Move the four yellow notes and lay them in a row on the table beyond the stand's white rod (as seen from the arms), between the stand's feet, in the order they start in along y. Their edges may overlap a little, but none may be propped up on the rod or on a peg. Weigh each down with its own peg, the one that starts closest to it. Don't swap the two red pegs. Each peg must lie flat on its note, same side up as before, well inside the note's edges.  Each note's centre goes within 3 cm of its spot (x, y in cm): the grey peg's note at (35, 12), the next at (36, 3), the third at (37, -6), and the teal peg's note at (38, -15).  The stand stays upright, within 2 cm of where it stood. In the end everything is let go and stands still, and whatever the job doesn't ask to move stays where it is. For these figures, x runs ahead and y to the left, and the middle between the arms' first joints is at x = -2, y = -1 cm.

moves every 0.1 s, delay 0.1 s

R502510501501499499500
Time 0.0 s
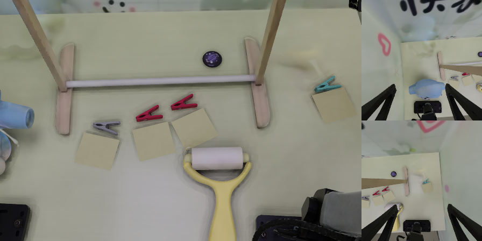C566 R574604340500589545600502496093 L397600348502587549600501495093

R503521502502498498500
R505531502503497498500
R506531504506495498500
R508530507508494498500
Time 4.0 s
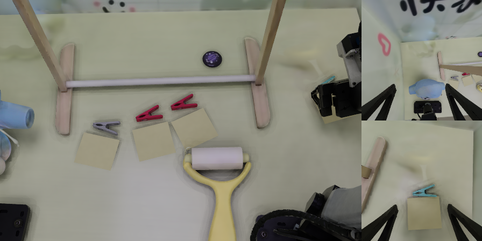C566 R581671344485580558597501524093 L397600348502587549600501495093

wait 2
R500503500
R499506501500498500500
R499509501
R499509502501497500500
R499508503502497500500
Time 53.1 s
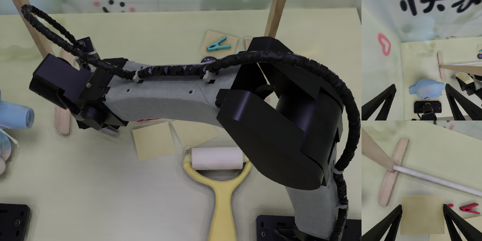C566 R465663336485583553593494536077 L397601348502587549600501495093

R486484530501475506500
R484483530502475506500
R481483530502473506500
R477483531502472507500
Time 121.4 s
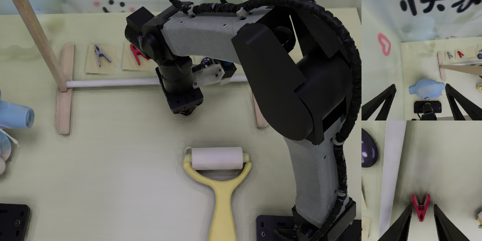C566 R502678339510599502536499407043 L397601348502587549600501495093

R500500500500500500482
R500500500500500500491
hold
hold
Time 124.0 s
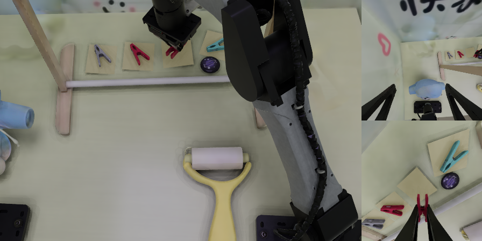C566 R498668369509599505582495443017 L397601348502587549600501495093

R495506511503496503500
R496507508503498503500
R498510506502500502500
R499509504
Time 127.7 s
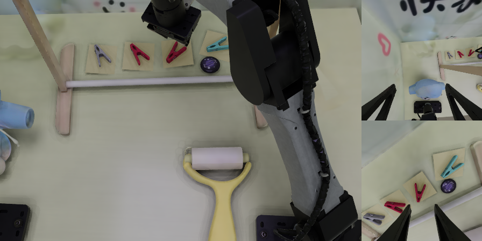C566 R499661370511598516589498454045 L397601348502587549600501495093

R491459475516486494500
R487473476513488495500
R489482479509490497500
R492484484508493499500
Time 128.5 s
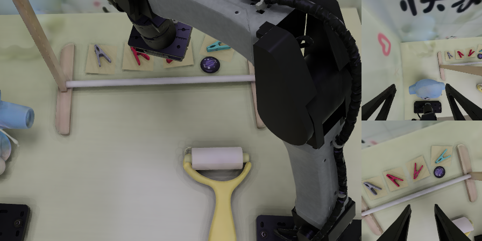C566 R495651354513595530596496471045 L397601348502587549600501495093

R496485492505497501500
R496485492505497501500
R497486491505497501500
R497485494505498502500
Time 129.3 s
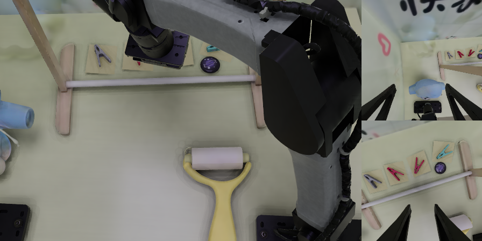C566 R494651350512595530597496475045 L397601348502587549600501495093

R499485500505499501500
R499487500505499501500
R500491501503500501500
R500498501
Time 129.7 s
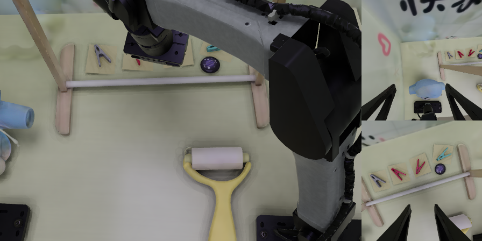C566 R494647350510594534597498476045 L397601348502587549600501495093

R500502501
R500503500
R500502500
R500503500
R500503500
R500503500
R500502500
R500502500
R500502500
R500502500
R500502500
R500502500
R500502500
R500502500
R500502500
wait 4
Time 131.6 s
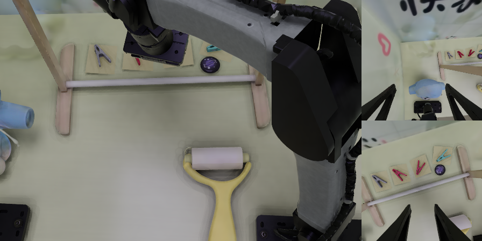C566 R494647350510593535597499476045 L397601348502587549600501495093

hold
hold
hold
hold
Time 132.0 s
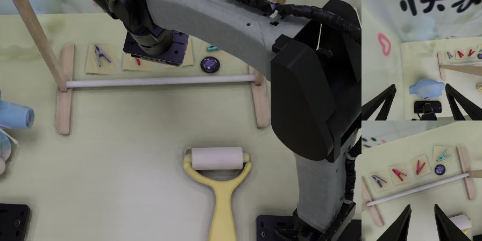C566 R494647350510593535597498476045 L397601348502587549600501495093

hold
hold
hold
hold
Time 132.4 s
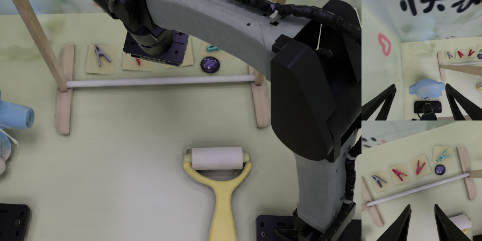C566 R494647350510593535597498476045 L397601348502587549600501495093

hold
hold
hold
hold
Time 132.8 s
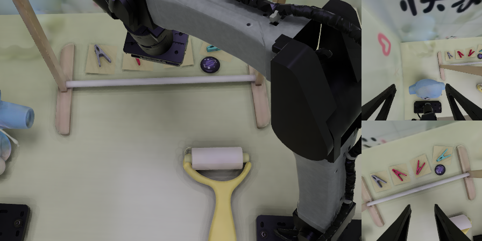C566 R494647350510593535597498476045 L397601348502587549600501495093

done
